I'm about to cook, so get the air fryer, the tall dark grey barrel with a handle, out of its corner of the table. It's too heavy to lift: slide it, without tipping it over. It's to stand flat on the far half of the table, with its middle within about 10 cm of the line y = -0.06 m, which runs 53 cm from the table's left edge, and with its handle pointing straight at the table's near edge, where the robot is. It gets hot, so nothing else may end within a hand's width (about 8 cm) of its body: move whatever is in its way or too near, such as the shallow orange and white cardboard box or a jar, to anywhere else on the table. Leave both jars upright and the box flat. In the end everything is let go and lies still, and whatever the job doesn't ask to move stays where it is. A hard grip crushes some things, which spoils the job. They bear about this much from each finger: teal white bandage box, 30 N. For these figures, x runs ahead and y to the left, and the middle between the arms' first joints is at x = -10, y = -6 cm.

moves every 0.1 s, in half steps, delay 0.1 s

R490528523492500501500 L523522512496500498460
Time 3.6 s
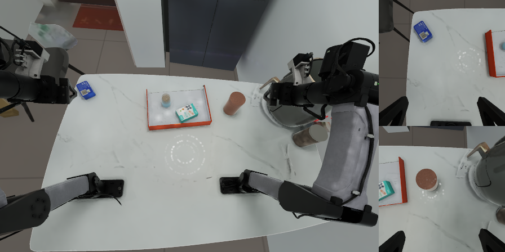C567 R590606325500586552600500500092 L410611317502588548600498500092

R477558548484500499500 L548544525492498497460
R465596577474500500500 L577572541486496495478
R462616597470502498500 L588584554484490497500
R465618605472504496500 L589590564484486497500
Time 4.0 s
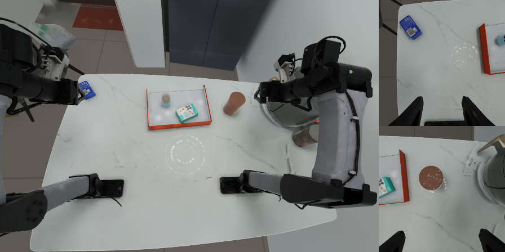C567 R585617332497591541600502504092 L420619319506591541600495495052

R465616607474506496500 L589590566486482497500
R470598594478506495500 L587590568488480497500
R474576586484506495500 L589590566488480497500
R488532559496506494500 L593590566488480497500
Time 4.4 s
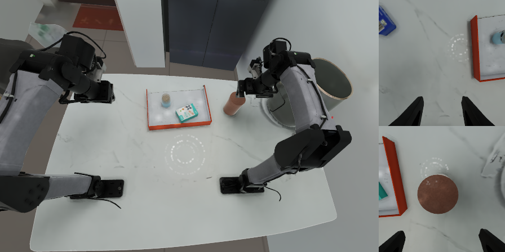C567 R578639347497598521600502504092 L437635328507595530600493498052

R496502532504504496500 L595592566486482495500
R503486512506504496500 L597590566486484495500
R505484508506504496500 L599582570490484495500
R505484508506504496500 L593562564493486492500
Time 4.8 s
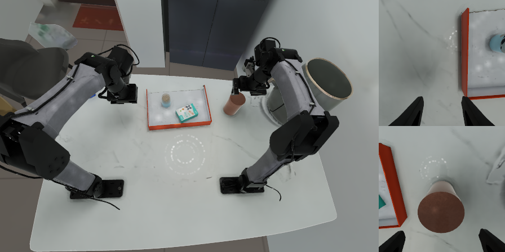C567 R576643352497598519600502503092 L452653336506598518600493504052

R505484508504502496500 L582550553493488492500
R502486506 L552524535497490492500
R500492502 L529506520500494494500
R500502494 L515494507500496494500
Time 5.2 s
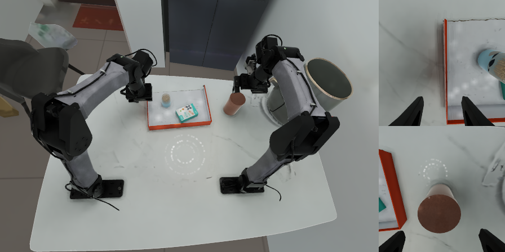C567 R577640353499597522600500502092 L462662344506599515599492508052

R499504492 L512490505
R500504494 L512492503
R500504494 L512492503
R500504494 L508494501
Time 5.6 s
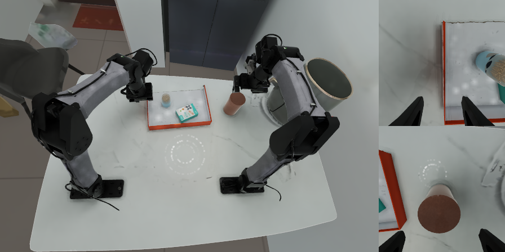C567 R577640354500597522600500502092 L463662344507599515599491509052

R500504496 L506500500
R500502496 L502504496
R500504496 L500506494
R500502496 L500504496
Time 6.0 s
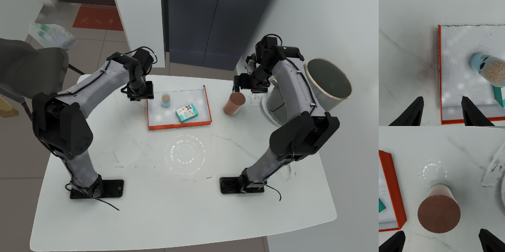C567 R577640354500597522600500502092 L464661345509598516599489510052

R500502496
R500502498
hold
hold
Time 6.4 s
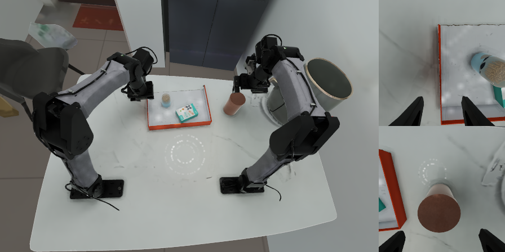C567 R577640353500598522600500502092 L464661345509598516599489510052

hold
hold
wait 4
R496528496494500500500 L499528492492498505489
R492556495488498501500 L501558486484498507489
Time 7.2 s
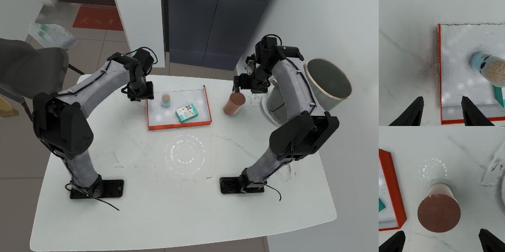C567 R577641353500598521600500502092 L464661345509598516599489510049

R491578493480498499500 L501574486481498509494
R491592491476498500500 L497576486481498509500
R494582496480498499500 L495558490484498507500
R496570498484500501500 L495544492490498507500
